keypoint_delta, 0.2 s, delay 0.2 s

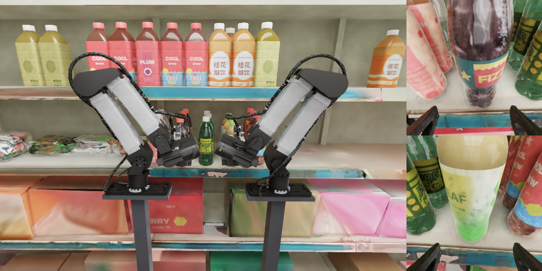R 133 321 825, -2 31 95, 100 -4 3, 86. L -106 321 828, 0 30 95, 100 4 -2, 86. Camera 391, 0 28 96, 100 0 0

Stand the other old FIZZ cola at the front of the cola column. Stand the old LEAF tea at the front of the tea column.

R498498500499499500499501501 L500500500495500500504500500
